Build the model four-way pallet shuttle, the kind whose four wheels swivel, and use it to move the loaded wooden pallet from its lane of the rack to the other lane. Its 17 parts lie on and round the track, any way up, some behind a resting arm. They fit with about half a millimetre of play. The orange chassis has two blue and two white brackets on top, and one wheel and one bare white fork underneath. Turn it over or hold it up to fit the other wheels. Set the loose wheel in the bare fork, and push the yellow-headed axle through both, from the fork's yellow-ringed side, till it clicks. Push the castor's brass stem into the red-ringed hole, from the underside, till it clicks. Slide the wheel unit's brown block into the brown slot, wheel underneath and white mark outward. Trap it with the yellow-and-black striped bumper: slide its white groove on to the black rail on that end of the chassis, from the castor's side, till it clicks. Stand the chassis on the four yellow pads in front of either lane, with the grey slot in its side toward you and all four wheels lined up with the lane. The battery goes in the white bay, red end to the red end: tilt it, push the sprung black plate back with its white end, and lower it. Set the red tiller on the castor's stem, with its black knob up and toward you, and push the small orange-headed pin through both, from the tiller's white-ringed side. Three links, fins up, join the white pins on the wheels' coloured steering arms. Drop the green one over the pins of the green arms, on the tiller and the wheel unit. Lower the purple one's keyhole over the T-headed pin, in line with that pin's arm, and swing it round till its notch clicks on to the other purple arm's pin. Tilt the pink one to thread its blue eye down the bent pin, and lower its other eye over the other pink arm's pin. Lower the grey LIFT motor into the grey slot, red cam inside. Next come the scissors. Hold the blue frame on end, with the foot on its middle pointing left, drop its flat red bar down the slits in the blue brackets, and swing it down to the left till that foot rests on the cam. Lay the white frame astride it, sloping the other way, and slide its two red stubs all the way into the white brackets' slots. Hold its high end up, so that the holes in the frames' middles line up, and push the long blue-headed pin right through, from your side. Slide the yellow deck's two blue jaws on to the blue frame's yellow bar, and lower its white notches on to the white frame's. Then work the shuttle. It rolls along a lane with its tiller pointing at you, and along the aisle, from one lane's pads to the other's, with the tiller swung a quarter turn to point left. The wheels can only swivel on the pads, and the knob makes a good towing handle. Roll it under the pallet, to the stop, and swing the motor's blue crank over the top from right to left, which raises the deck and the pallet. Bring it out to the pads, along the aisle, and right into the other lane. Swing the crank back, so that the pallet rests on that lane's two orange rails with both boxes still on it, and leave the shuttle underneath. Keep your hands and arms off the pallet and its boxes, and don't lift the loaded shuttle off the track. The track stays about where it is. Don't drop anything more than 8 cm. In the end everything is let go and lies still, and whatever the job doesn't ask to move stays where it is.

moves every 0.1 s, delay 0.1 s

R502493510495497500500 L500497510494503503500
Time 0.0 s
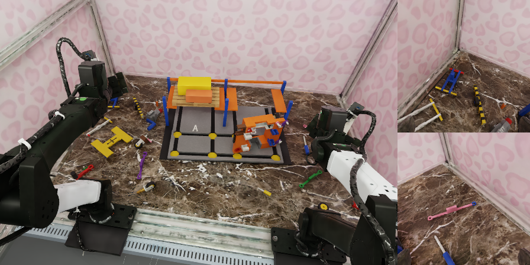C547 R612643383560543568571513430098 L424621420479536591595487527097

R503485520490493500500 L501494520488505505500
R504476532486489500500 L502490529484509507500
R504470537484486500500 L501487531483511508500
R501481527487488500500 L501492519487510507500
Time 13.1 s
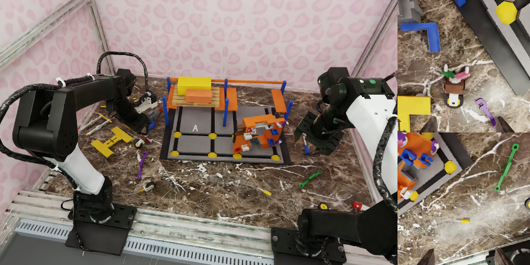C547 R577636359495597525576520438055 L450664404520596520577498436055

R523528494495528496500 L491518509504507502500
R524528493495529496500 L495510509504506501500
R524527492495530496500 L497504508504504501500
R524527491495530495500 L498501506503503500500
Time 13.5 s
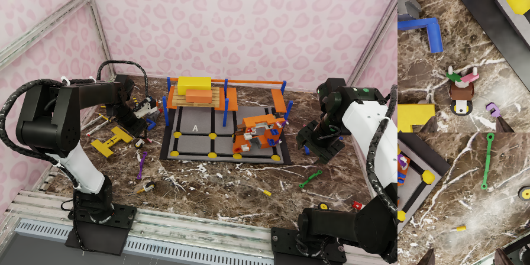C547 R582643357501598519558515420055 L448669405519596521574500433055

R524527490495530495500 L498500505
R523528488495530495500 L498501503
R523527486495530494500 L498501503
R522527484495530494500 L499501502
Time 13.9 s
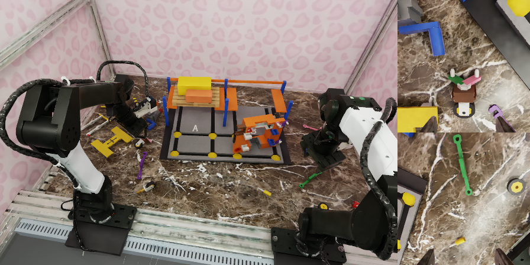C547 R586651355506599513533510406055 L447669406519596522573501431055

R522527482495530493500
R522527480495530493500
R521526479495529492500
R520525478495529492500
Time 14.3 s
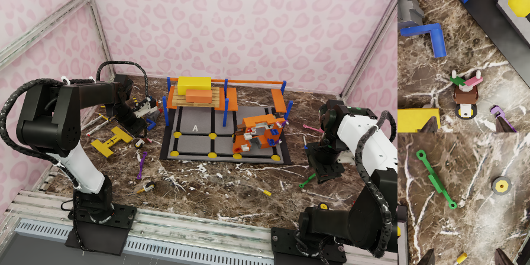C547 R590659351511599506506505400055 L447669406519596522572502431055

R519524477495528491500
R517518481495522492500
R515516482496519492500
R514514483496517493500
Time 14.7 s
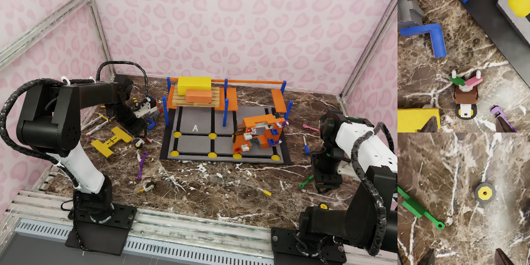C547 R593665347515599500482503402055 L447669406519595522572502431055

R513515480495516493500
R512512481495514494500
R511509484495510494500
R510508484495509494500
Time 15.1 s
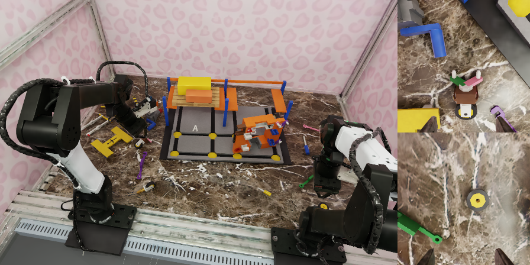C547 R595668344517598497469503405055 L447669406519596522572502431055

R509509483494509494500
R509511481494510494500
R509511480494510495500
R509509481494509495500
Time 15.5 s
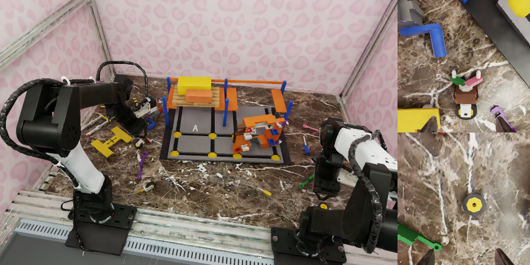C547 R596669343518598495462503408055 L447669406519595522572502431055

R508506484495506495500
R507505486495503495500
R507504486494502496500
R507504486494502496500
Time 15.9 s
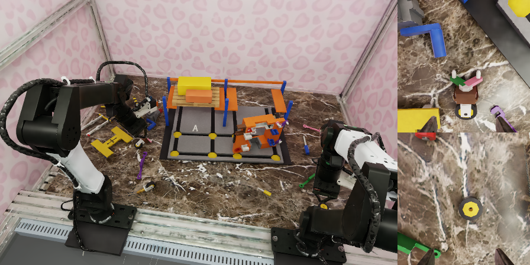C547 R597670342519598494457503410055 L447669406519596522572502431055

R506504487494502496500
R505503488495501497500
R503502491496501498500
R502500494
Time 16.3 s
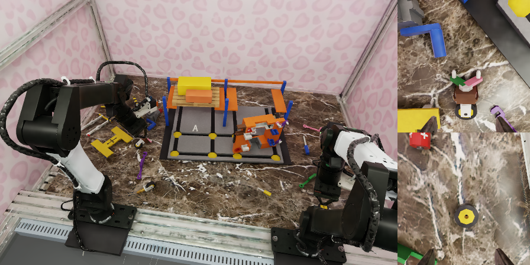C547 R598671340522597491456501410055 L447669406519596522572502431055

R500500496
R500500498
hold
hold
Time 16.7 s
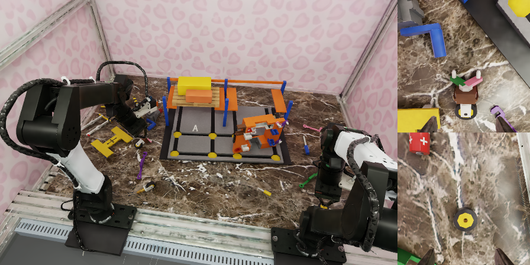C547 R599671339523597490456501410055 L447669406519596522572502431055

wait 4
R502510499500498500500
R504519498
R504519499
R506517504503497500500
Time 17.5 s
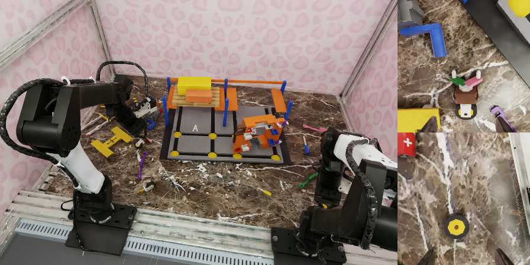C547 R599675336521597486455497411055 L447669406519596522572502431055

R507514508504497499500
R506515507504497499500
R505511508503497499500
R505509508504497499500
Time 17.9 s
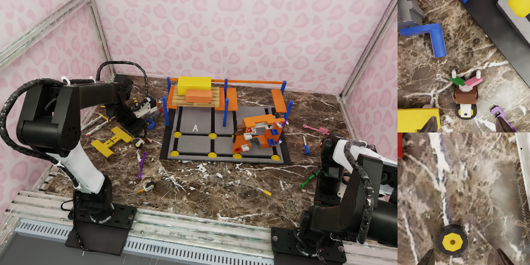C547 R600680335521597486456496410055 L447669406519596522572502431055

R505508508504498499500
R505509507503498499500
R504507507503498499500
R504507507503498499500
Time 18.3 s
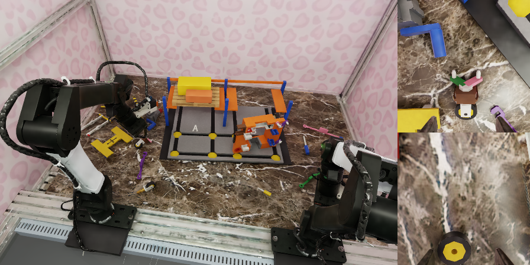C547 R600682336521597487457497410055 L447669406519596522572502431055

R504507506503498499500
R503505506503498499500
R503503506503498499500
R503501506503499499500
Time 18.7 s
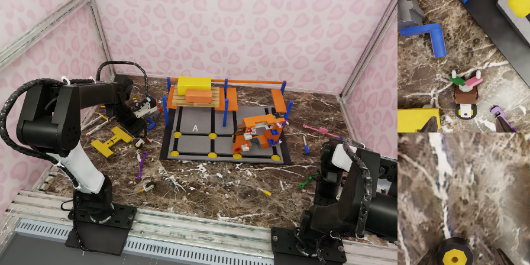C547 R601684336521597487457497410055 L447669406519596522572502431055

R502501506
R502501505
R502501505
R501500504
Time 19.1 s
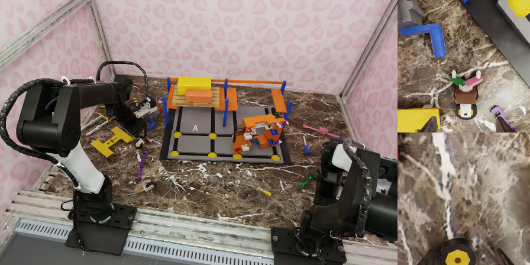C547 R601684336522597488457499410055 L447669406519596522572502431055

R501500503
R500500502
hold
R500500501500499500460
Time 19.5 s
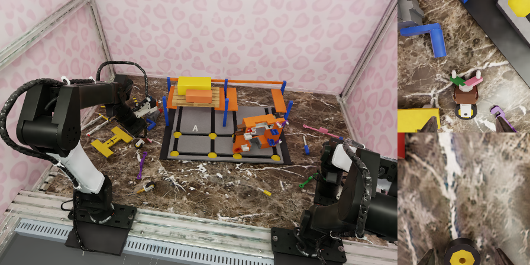C547 R602684337522597489458500409055 L447669406519596522572502431055

R500500500500499500460
R500500500500500500464
R500500500500500500470
R499500500500500500470
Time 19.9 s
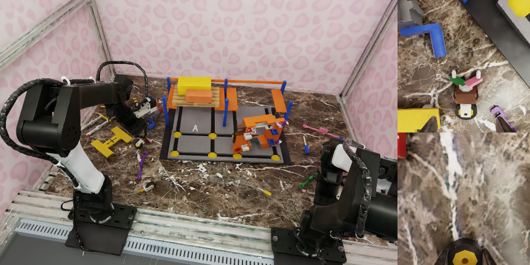C547 R602684337522597490458500409031 L447669406519596522572502431055

R500500500500500500470
hold
hold
hold
hold
L499500500
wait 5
L503510503
L506518505
L507519506
L507516509502501499500
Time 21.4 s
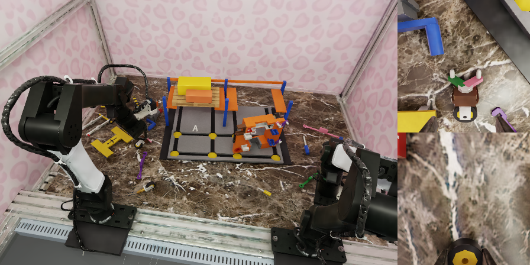C547 R602684337522597490458500409031 L447673405519596520572500431055

L508511513505501499500
L508510512505500499500
L507508510504500499500
L507506510504500499500
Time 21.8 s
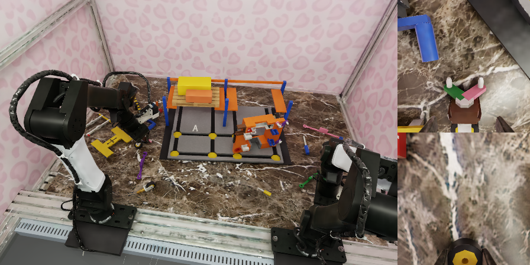C547 R602684337522597490458500409031 L448678407519596520572500431055

L506505509503500499500
L506506508
L506505506
L506505506
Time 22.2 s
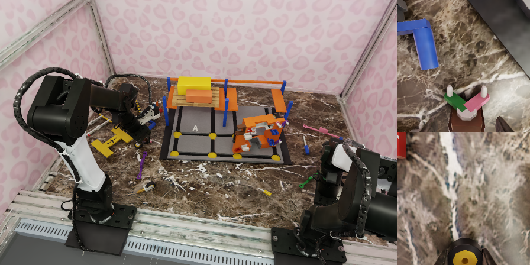C547 R602684337522597490458500409031 L449680408519596520572500431055

L506506506
L506504506
L505502505
L505500504
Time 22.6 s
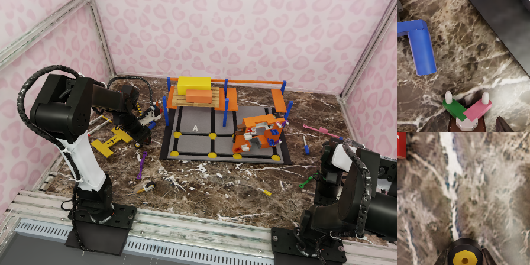C547 R602684337522597490458500409031 L449682409519596520572500431055

L504499504
L504499503
L504499503
L504499503
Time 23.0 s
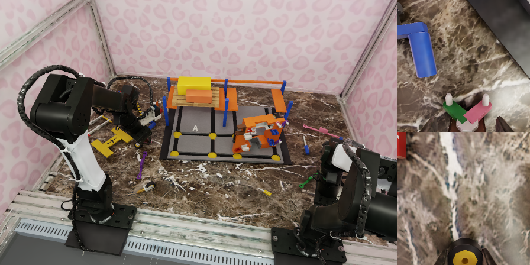C547 R602684337522597490458500409031 L449682409520596521572501431055

L502500502
hold
hold
hold
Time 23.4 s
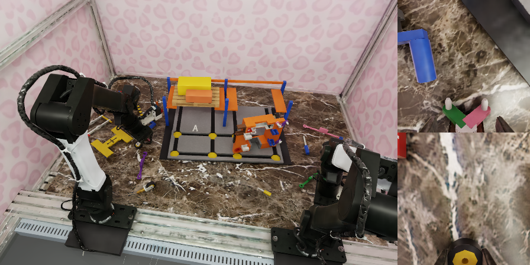C547 R602684337522597490458500409031 L450682410520595522572501431055

L500500500500500500460
L500500499500500500460
L500500500500500500464
L499502498499500500470
